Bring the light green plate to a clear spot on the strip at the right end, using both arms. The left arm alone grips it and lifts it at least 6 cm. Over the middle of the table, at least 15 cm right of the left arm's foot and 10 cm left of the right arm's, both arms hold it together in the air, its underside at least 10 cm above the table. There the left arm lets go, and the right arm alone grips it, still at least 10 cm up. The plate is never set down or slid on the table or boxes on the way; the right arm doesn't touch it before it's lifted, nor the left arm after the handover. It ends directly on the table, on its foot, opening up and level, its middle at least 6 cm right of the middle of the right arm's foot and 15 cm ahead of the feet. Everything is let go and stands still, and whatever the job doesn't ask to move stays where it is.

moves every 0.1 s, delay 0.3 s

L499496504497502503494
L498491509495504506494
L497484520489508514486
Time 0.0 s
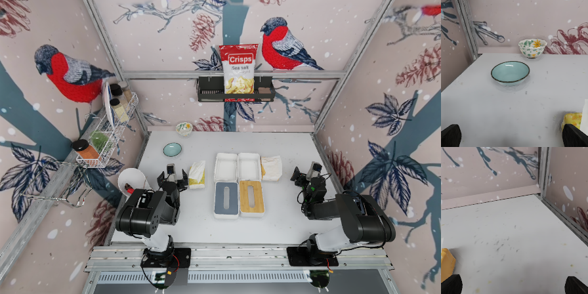C549 R613692379524521595596508474091 L443691377482519597598506517091

L495480530485512521489
L495490534478516527485
L497504532471518531490
L498516528467519533486
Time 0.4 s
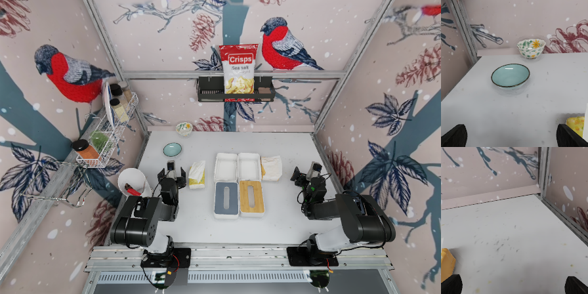C549 R613692379524521595596508474091 L442686380484521597598514513078

L498520526467520533491
L497525525467520533487
L495526523467520533491
L495526522468520533486
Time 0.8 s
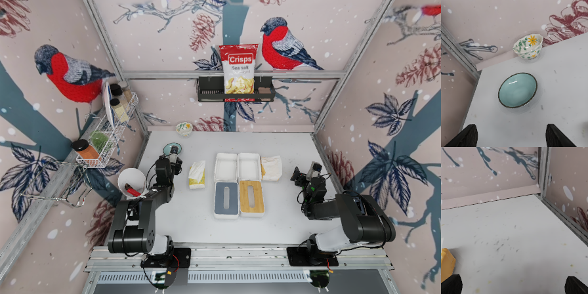C549 R613692379524521595596508474091 L440679393489535593590543495059

L493523522470520532490
L491526521471519532495
L489528521471518532500
L489531516474516530500
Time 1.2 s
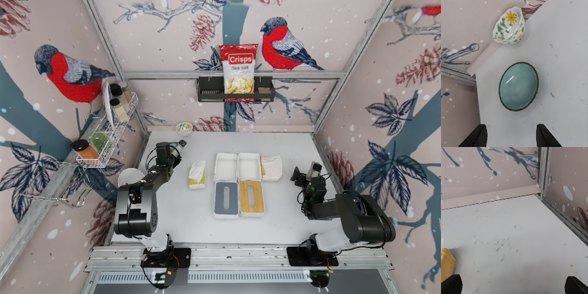C549 R613692379524521595596508474091 L438683404490556582569563465042

L491531513476514527500
L494528505481511521500
L497522502486509516500
L498513499491506510500
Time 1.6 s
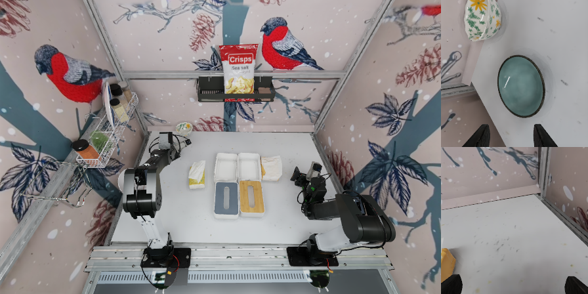C549 R613692379524521595596508474091 L435689413484571569541568439040

L498505500495503506500
L499500503498501504500
L500499504
L500499504
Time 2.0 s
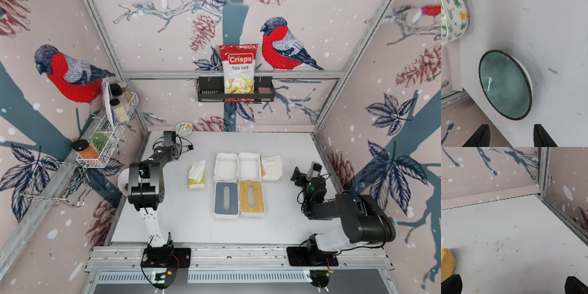C549 R613692379524521595596508474091 L434696413479577560525564427040

L500500504
L500500503
hold
hold
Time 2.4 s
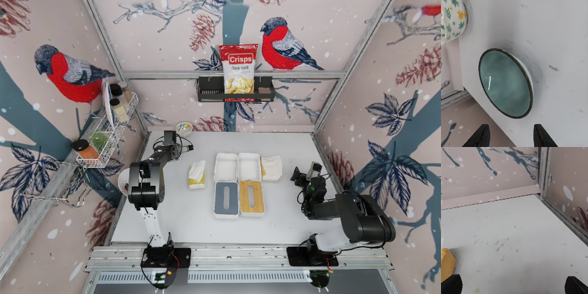C549 R613692379524521595596508474091 L434696414477577560523564426040

hold
hold
hold
L498509501498500499500
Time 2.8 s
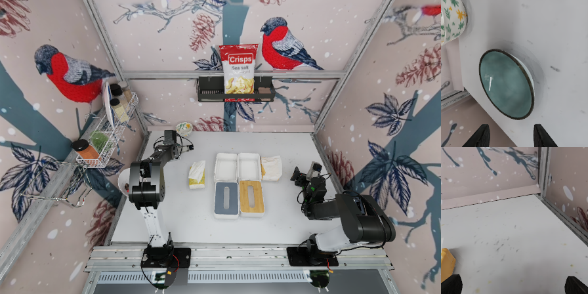C549 R613692379524521595596508474091 L434696414477577559522563426040

L496518503495500498500
L495527504493500497500
L495530504492500497500
L495528503492500496500
L495524503493500496500
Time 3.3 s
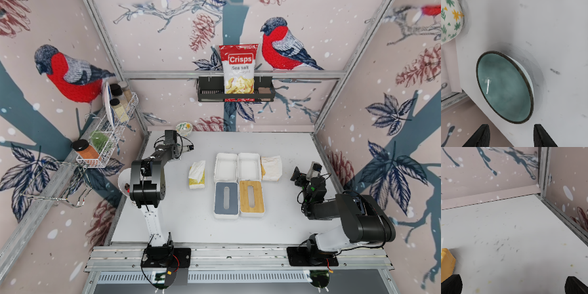C549 R613692379524521595596508474091 L434700416477579557522561424040

L495518501495500496500
L497514498496500497500
L498508496497500497500
L497504497
